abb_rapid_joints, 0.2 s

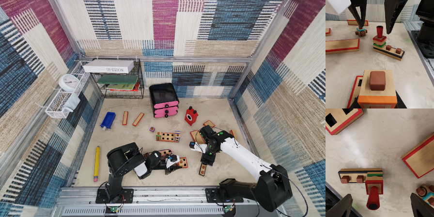R joints 25 74 52 -66 0 -41, 188 -222 84, 1 1 -100, 91 -42 1, 85. L joints -56 111 22 70 27 10, 157 -63 46, 10 -96 -27, -99 -10 0, 31. Camera -105 47 911, 63 -1 -78, -1 -100 1
T_ROB_R: MoveAbsJ [24.9,74.2,52.0,-66.1,0.4,-40.6], vmax, fine, tool0;
T_ROB_R: g_MoveTo 84.8;
T_ROB_L: MoveAbsJ [-55.6,110.7,22.2,70.2,27.0,10.1], vmax, fine, tool0;
T_ROB_L: g_MoveTo 31.2;

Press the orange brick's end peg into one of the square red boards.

T_ROB_R: MoveAbsJ [21.3,77.1,60.6,-67.3,0.0,-27.8], vmax, fine, tool0;
T_ROB_R: g_MoveTo 85.3;
T_ROB_L: g_MoveTo 0.0;
